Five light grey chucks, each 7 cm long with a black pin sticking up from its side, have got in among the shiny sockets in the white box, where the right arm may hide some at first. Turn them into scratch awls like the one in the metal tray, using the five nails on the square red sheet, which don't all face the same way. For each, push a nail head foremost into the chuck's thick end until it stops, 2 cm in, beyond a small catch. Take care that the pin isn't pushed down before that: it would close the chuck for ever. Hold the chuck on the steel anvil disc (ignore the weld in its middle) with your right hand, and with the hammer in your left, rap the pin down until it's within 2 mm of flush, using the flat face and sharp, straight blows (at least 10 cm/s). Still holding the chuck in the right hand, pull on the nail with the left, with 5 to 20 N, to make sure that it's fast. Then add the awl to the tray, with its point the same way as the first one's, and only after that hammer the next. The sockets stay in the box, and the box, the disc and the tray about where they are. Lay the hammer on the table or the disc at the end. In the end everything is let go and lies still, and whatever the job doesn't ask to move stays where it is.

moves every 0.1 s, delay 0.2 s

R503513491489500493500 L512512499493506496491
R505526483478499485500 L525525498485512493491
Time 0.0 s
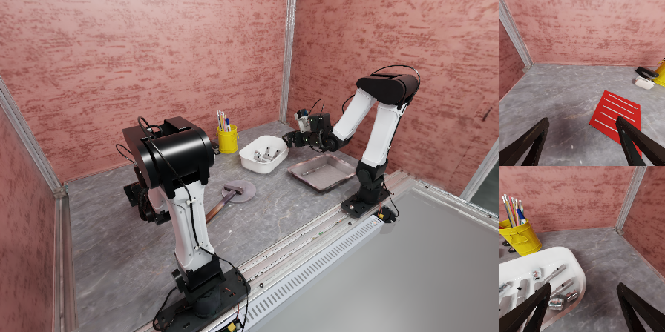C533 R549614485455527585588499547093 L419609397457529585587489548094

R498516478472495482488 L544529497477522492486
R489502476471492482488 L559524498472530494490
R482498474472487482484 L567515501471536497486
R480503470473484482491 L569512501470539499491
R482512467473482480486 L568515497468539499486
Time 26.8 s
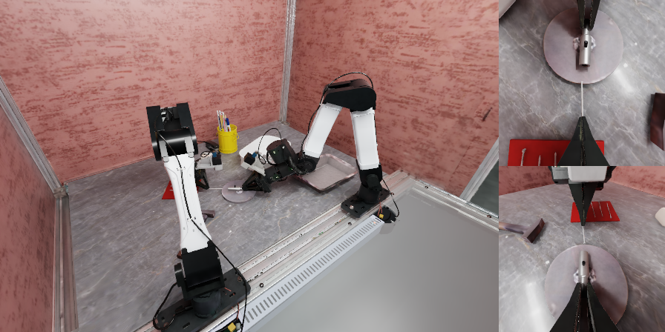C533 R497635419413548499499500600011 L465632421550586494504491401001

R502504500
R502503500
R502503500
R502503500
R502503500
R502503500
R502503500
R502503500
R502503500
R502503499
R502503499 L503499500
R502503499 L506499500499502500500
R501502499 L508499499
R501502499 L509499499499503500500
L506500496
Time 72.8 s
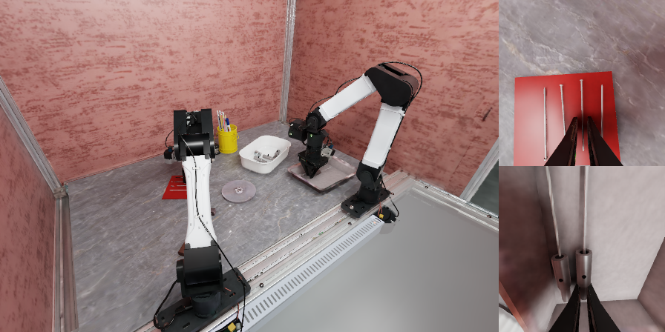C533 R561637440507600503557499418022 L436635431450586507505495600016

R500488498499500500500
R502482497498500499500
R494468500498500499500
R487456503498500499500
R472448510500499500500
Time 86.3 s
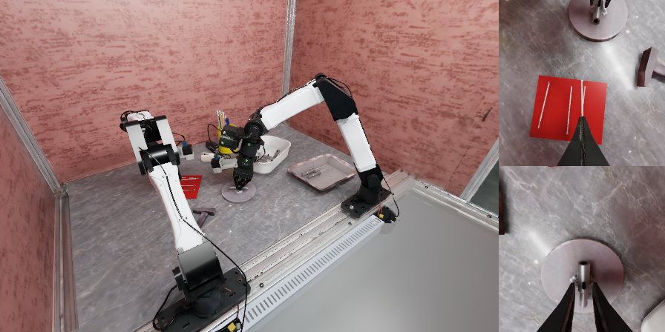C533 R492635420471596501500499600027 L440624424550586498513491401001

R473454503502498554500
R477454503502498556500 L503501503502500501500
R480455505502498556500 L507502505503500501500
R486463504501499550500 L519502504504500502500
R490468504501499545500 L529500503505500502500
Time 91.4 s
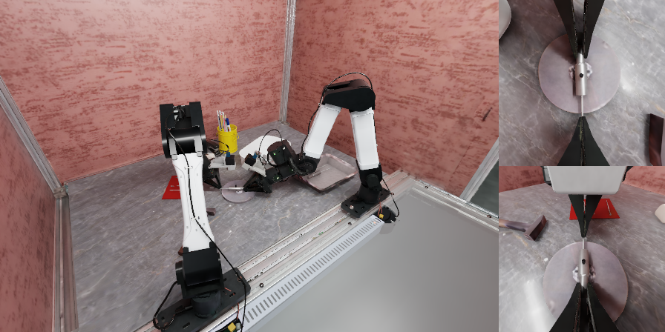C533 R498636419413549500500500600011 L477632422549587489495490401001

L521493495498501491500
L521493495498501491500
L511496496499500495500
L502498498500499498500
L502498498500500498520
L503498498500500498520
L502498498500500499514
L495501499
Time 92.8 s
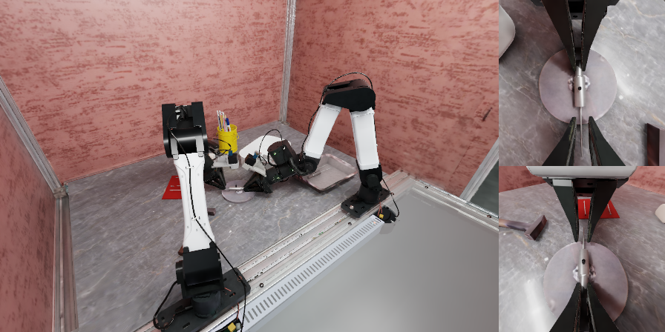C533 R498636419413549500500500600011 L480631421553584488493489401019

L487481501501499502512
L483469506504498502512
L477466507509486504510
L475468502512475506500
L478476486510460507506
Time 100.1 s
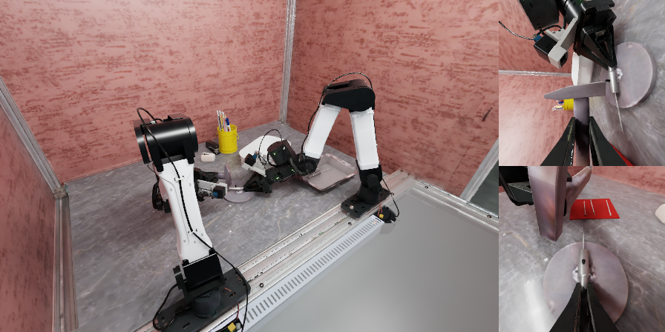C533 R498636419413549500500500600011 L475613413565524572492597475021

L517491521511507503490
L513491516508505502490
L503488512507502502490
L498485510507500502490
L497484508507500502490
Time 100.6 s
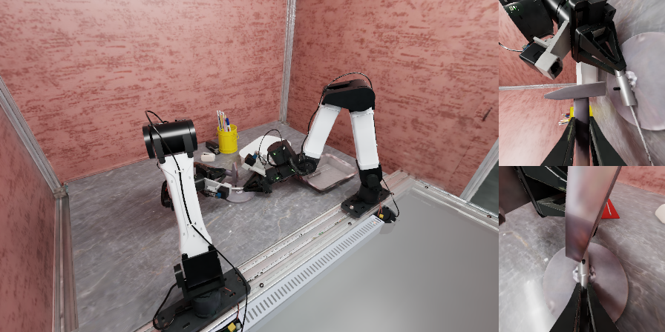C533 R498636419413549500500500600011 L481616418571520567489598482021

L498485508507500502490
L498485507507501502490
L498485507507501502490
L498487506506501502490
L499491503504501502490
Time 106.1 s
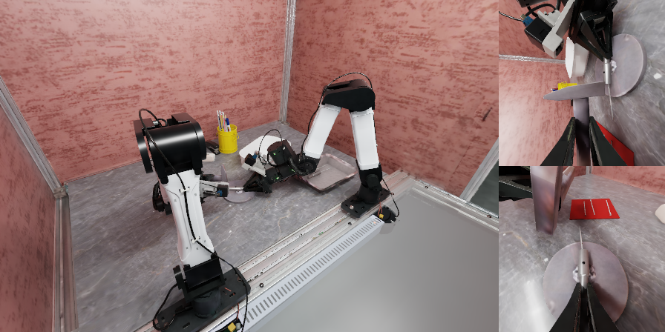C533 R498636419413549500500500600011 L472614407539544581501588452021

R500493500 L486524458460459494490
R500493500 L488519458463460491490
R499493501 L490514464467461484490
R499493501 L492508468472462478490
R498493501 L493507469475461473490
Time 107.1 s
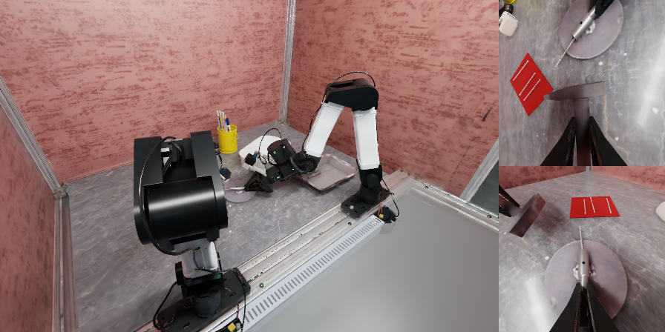C533 R499636419414551500500500600011 L465623388510588547581520445021

R496494501 L499514490491476479490
R496494501 L499517497496484486490
R496494501 L501519500498492492490
R496495501 L503521499499496495490
R497495501 L505517496499499496490
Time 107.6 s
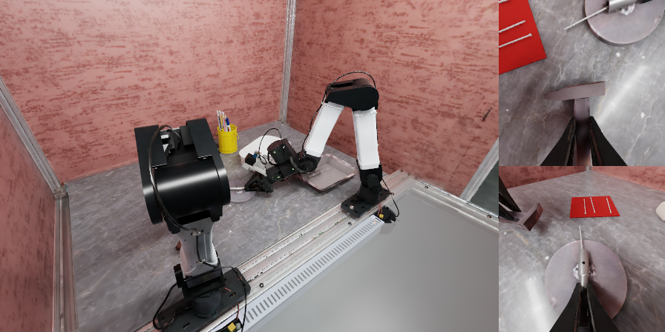C533 R499636419414551500500500600011 L460630384516590540596495472021

R497495501 L506512495498500496490
R497495501 L505505497499500497490
R497495501 L506505495498501497490
R497495501 L506505494498501497520
R497495501 L506505493498501497520
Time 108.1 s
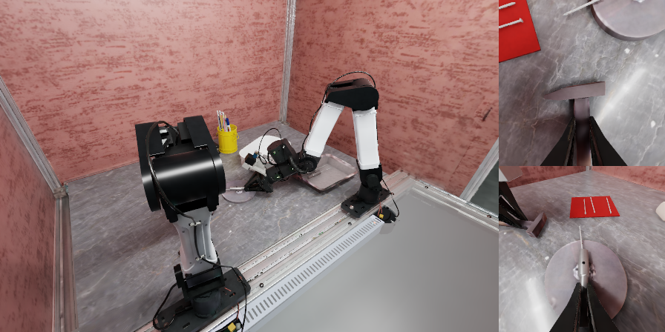C533 R499636419414551500500500600011 L460634384516590540596494474021

R498496501 L506505493497501497517
R498496501 L507506491496501497500
R498497500 L506505492496501497500
R499498500 L505505492496501497500
L504504493497500498500
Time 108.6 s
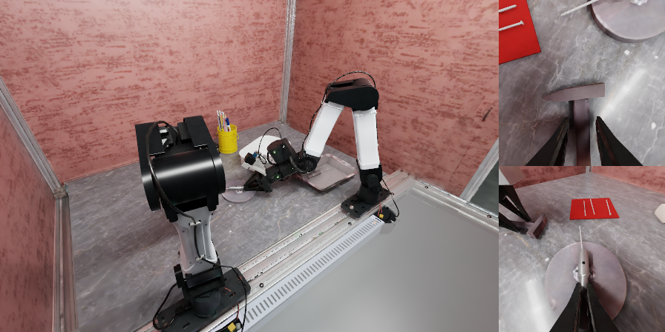C533 R498635419413550500500500600011 L461634384517590541596493474039

L502502495
L502494492496499499500
L502486490494498499500
L500476502492487498500
L498468515491476497500
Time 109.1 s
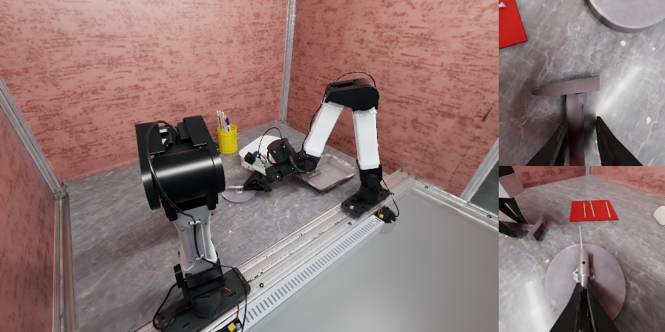C533 R498635419413549500500500600011 L463636380520591535596488474039

L499475532486458493494
L500487538481444489494
L501499539476432487494
L501501538475426489500
L500499538477422495495
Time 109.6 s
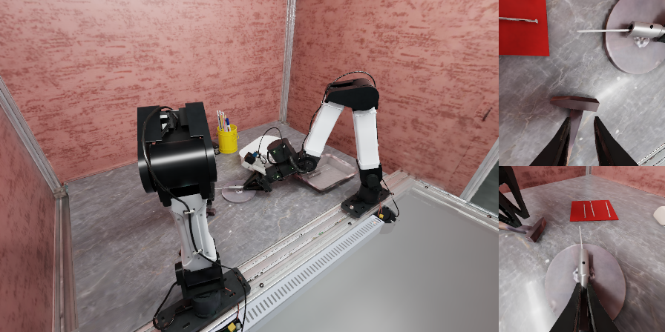C533 R498635419413549500500500600011 L463629393518595526595477519033

L501498538478421499500
L501499538480422502500
L501500540481422504500
L500507533486436504500
L499514526490449504500
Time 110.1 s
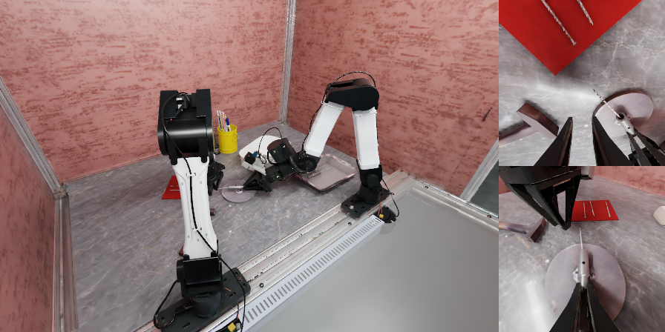C533 R498635419413549500500500600011 L466630412508599514541484590029

L497517507493467504500
L495515500495480504500
L494509497497490505500
L494505498498495505500
L494505498498497505500
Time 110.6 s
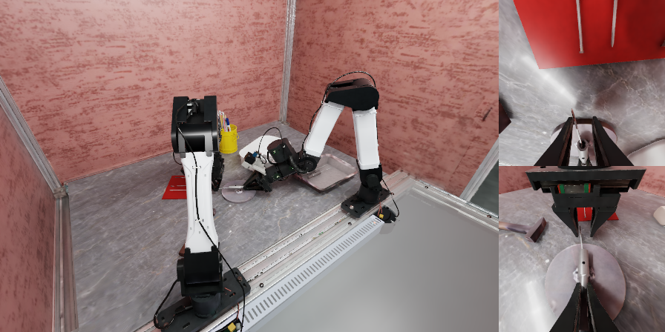C533 R498635419413549500500500600011 L467634417504600509501491600029

L495505497497498505500
L495505497497499505500
L495505497497499505500
L496504497498500504500
L497501498
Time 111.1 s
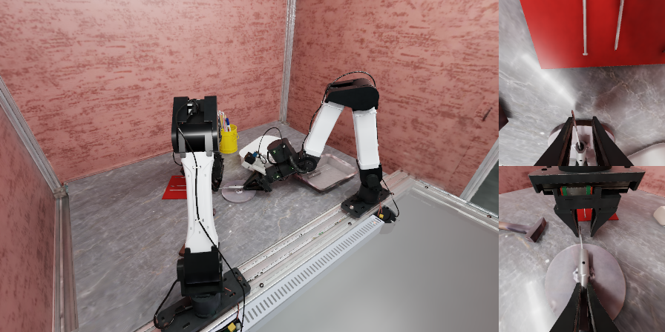C533 R498635419413549500500500600011 L467635417501600508498492600029

L498499499
hold
hold
hold
hold
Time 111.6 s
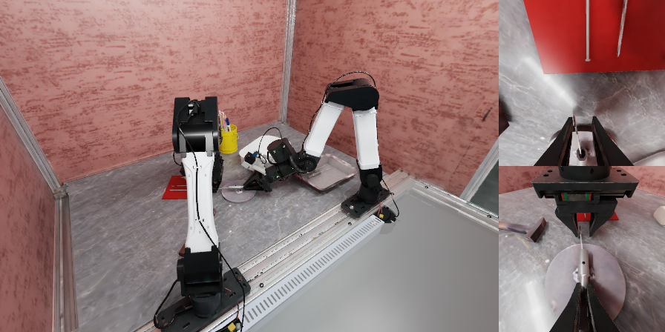C533 R498635419413549500500500600011 L466636416499600507499493600029

hold
L501499500500500499471
L501499501500500499471
L501499501500500499489
hold
hold
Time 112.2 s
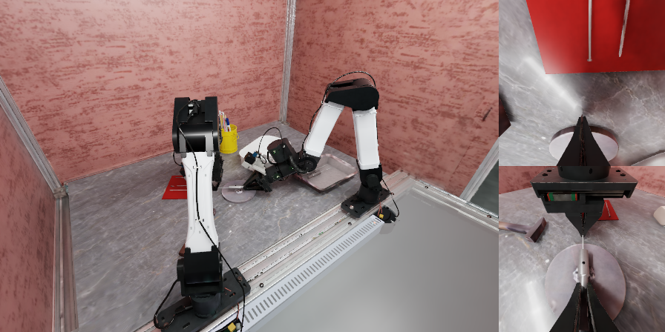C533 R498635419413549500500500600011 L466636416499600506499494600002

hold
hold
hold
hold
hold
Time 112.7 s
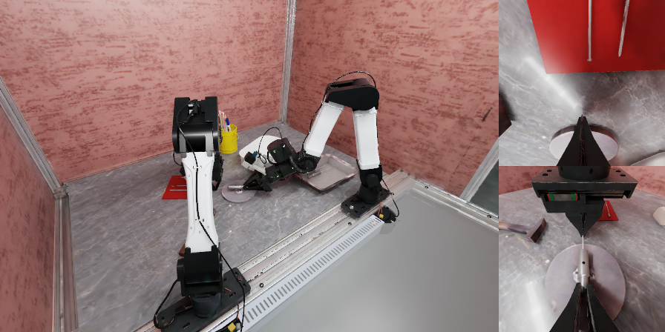C533 R498635419413549500500500600011 L466635416499600506499494600002

R506507500499500497490 L492499501501499503499
R511513499499501494490 L485499501501498506499
R519524499498501489490 L473498501501497510499
R528534498497502484490 L463497502502496515499
R532540497496502482490 L457496502502495516499
R537546497496502479490 L451496502502494519499
R537545497496502479490 L451495502502494519499
R536544497496502480490 L452496502502494519499
R535543497496502480490 L452496502502495519499
R535543497496502480490 L452496502502495519499
R535543497496502480490 L452495502502495519499
R535543497496502480490 L452496502502494519499
R535543497496502480490 L452496502502494519499
R535543497496502480490 L452495502502494519499
R535543497496502480490 L452496502502495519499
R535543497496502480490 L452496502502495519499
R524529498497501487490 L469497501502496511499
R512514499499500494490 L487498501501498503499
R505506499499500498490 L496499501501499501499
R499500499500500500490 L505500501501501498499
R499500500 L504500501501501499516
L504500501501501499516
L501500501501500499513
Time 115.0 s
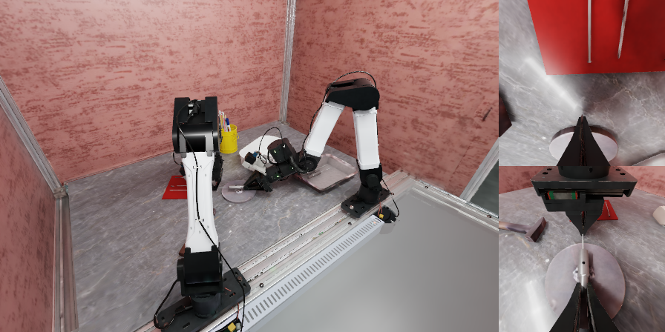C533 R498635419413550500500500600011 L466635416498600506499494600004

hold
hold
hold
R498502500500500501490
R497503501
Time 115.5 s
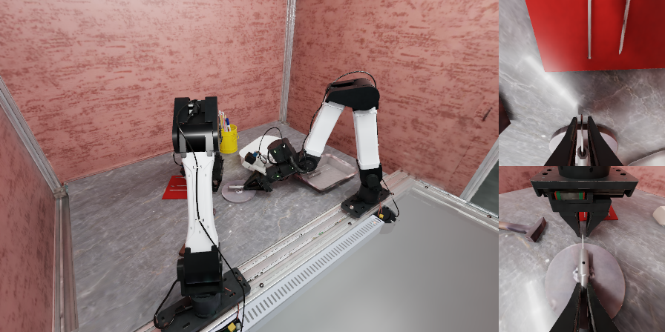C533 R498635419413550500500500600011 L466635416500600506498494600017

R498508501 L496496497499500501500
R499512500 L493493494497500501500
R500512500 L481483492496500501500
R500509500 L470473492496500502500
R501504500500500499516 L452467497497499508500
R503504499499500498516 L441466500496499514500
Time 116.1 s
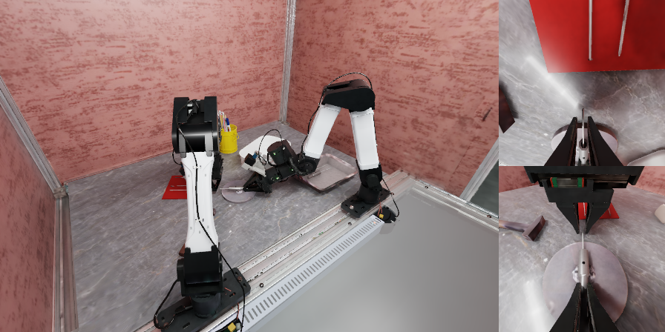C533 R498636419413549500500499600011 L463632416500600505498495600017

R504505499499500496513 L439469507496499521500
R506505499499500495500 L440475512495498525500
R511510498498500489500 L456487511495498521500
R516515498497500483500 L469494509496498515500
R521517497497500472500 L482498501497499509500
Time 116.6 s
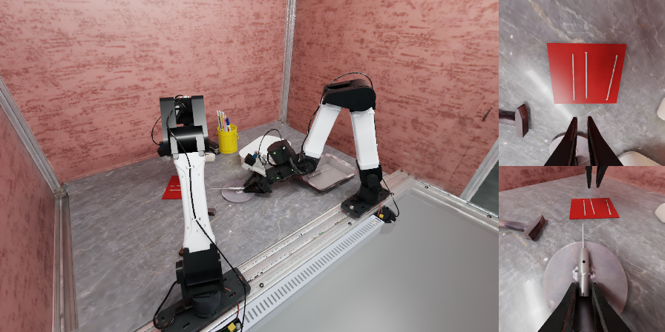C533 R499636419414551500500500600025 L443620424479597509495490599017

R527519496497500463500 L489498498497499506500
R527516496498500457500 L492499496497499504500
R530516496498500453500 L494499496497499503500
R532516494498499450500 L494500497498499503500
R534516494498499449500 L495501496498499503500
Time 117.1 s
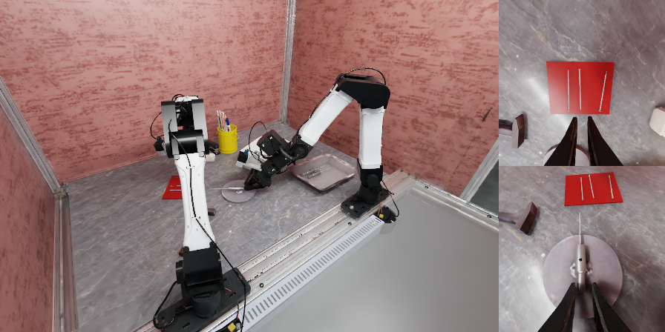C533 R499633420433574500502501600025 L440619425474596507495491599017

R535521494498498448500 L495501497498499502500
R537522493498498447500 L497501498
R530520493498498454500 L498501498
R522516494499498461500
R518517495499499472500
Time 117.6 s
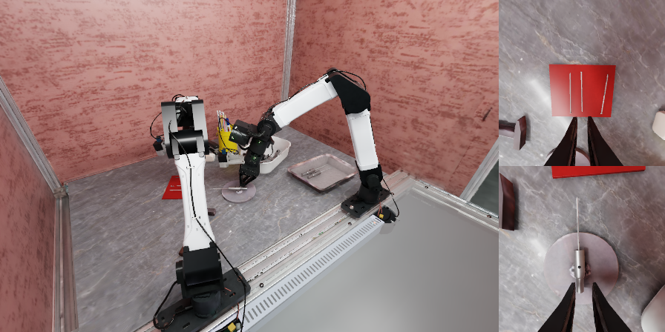C533 R495630421471596500502501600025 L439619425472596505495493600017

R515518496499499480500
R517518496499499485500
R515516496499499488500
R512514496499499491500
R511513496499499492500
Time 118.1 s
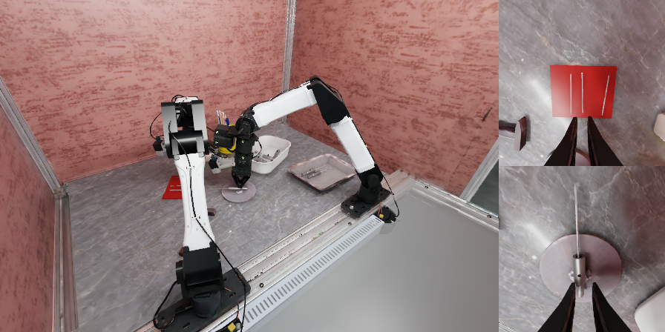C533 R494632421487599500501500600025 L439619424472596505495494600017

R511512496499499492500
R511512496499499492500
R511512496499499493500
R511513496499499493500
R510511496500499493500
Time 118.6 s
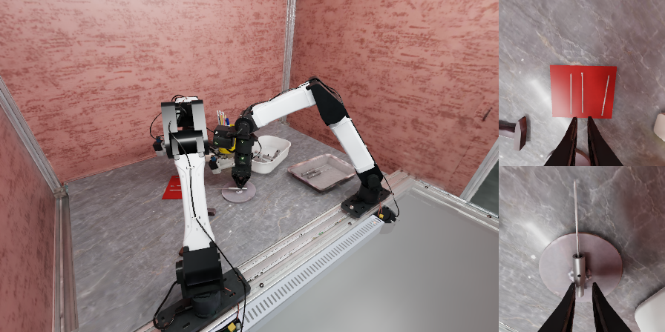C533 R494632421488599500501501600025 L439619424472596505495494600017

R508508497500499495500
R504503498
hold
R499498501
R499498501
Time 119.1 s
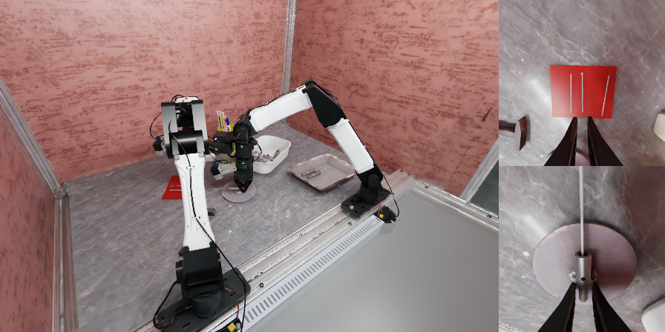C533 R497636419494600499501501600025 L439619424472596505495494600017

R499498501
R499498501
R499498501
R499498501
R499498501
R499498501
R499498501
R499498501
R499498500
R499498500
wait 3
R499499500500500501474
R499499500500500501474
R499499500500500501489
R500499500500500500489
R500499500500500500489
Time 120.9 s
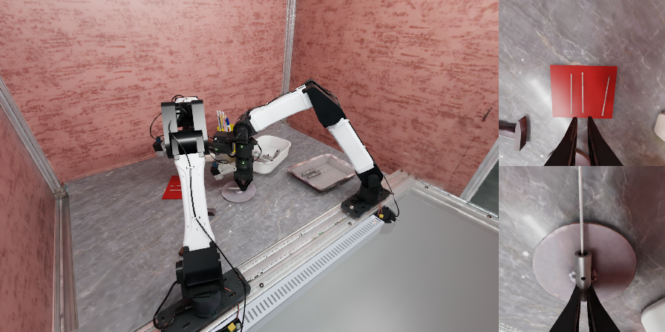C533 R497636420494600499500501600011 L439619424472596505495494600017

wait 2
R503496500500500499490
R505493499499500498490
R510481500499503497490
R514470500499506497490
R518455502500512498490
R521447504500517500490
R525452508500527501490
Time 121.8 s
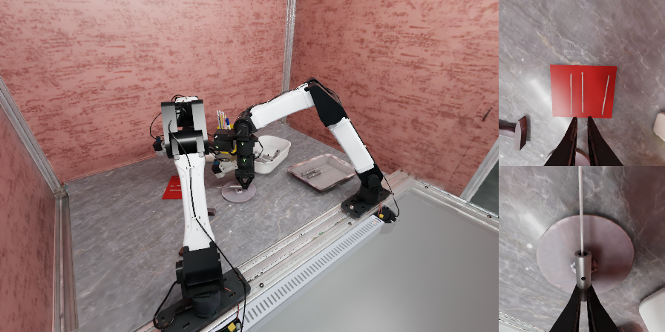C533 R499630419496600499502501600011 L439619424472596505495493600017

R529462512501534501490
R537480514500544499490
R546497513498551497490
R552506513498557496490
R550506513498559497490
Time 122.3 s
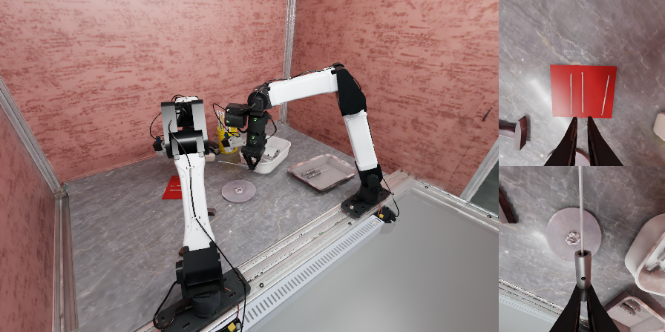C533 R509613422491600502540502592011 L439619424472596505495493600017

R547503514500560499490
R544502515500561499490
R545503515500561499490
R546504514500561498490
R548505513501561498490
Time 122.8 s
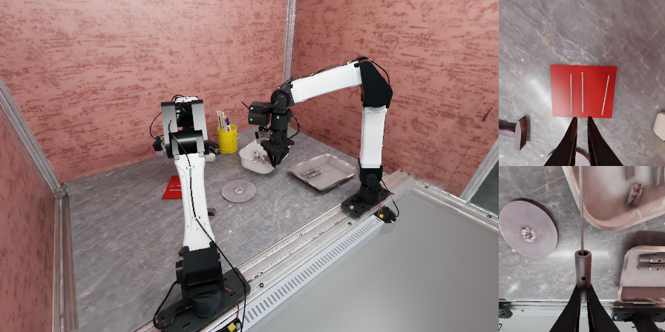C533 R529613426496600504590502544011 L439619424472596505495493600017

R548505512501561498490
R549505513501560497490
R549505514501560497490
R548505514501560497490
R549506513501559497490
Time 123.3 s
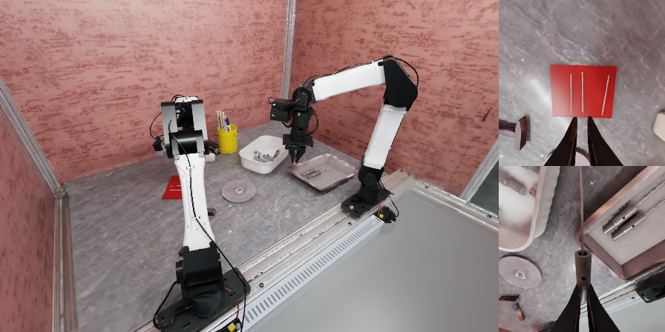C533 R546613431498600505596503473011 L439619424472596505495493600017

R541511512501552497490
R534517511501544498490
R521527509501529498490
R512534508501518499490
R507537505501509498490
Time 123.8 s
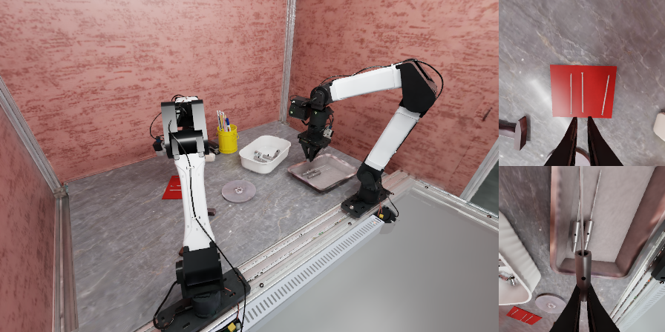C533 R559616436500600506564504424011 L439619424472596505495493600017

R506539504501506498490
R509534501499504496490
R511528499498503494490
R509518499498503495490
R508513499499502495490
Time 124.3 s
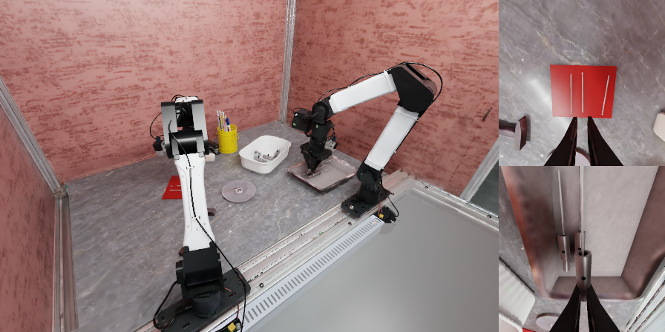C533 R561627437501600506560504420011 L439619424472596505495493600017

R508510499499502495490
R509509498498503495490
R510509498498503495490
R510509497498502495490
R509508498498502495490
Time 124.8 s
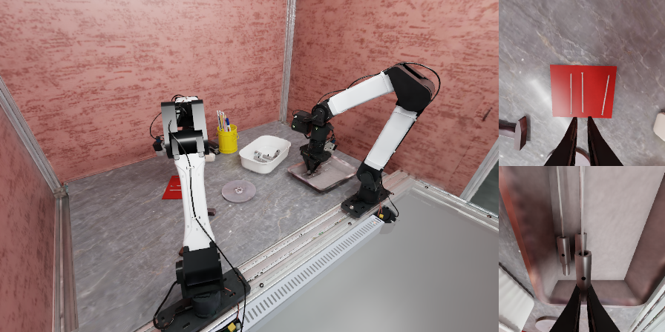C533 R561629437501600506559504420011 L439619424472596505495493600017

R506504499499501497490
R503502500
R502500500
hold
hold
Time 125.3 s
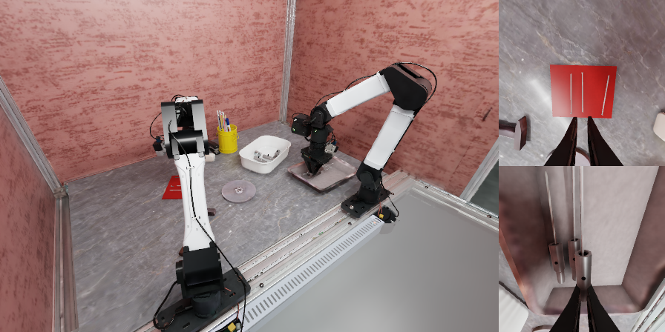C533 R563631437505600504558501419011 L439619424472596505495493600017

hold
R500502499 L496502503501500504500
R499504500501500501490 L493504507503500508500
R499509499 L490511507503500514500
R498513500 L489514507503500518500
R497513500 L491517507502500520500
R496513501 L494518508502500520500
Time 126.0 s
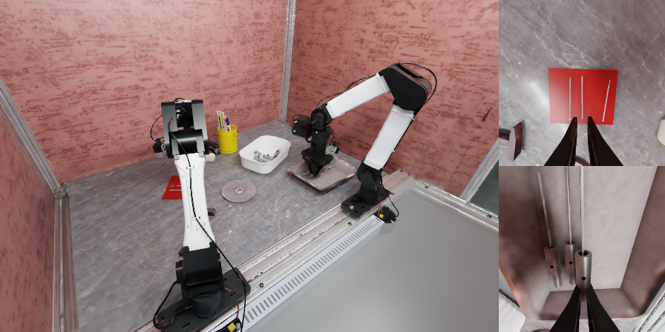C533 R564633436505600504558500418011 L437623424465594504495493600017

R496509501501500501490 L496517507502500516500
R497507500 L497517504501499512500
R497503501 L497516503500499508500
R497502500 L498516502500499505500
R497501501 L499518500498500504500
